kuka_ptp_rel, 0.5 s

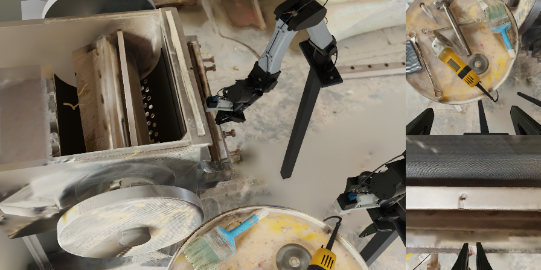R joints 20 118 48 18 15 19, 419 -204 -36, 65 -4 -76, -7 -100 0, 11. L joints 14 76 98 -83 5 12, 275 361 322, 50 3 -87, 1 -100 -3, 92. Camera 746 690 1433, -15 -50 -85, -96 29 0

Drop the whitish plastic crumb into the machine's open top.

R: PTP_REL {A1 -1.08, A2 -16.64, A3 -1.12, A4 -17.46, A5 -2.33, A6 -11.50}
R: GRIP(6.7)
